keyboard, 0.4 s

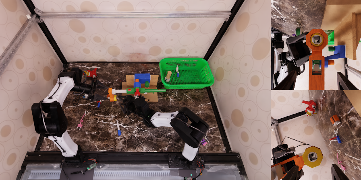R -93 781 411, -78 26 56, 2 92 -39, 51. L -181 722 432, 87 48 3, -2 -2 100, 64. Camera 912, 0 85 53, 100 0 0

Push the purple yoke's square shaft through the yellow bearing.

-
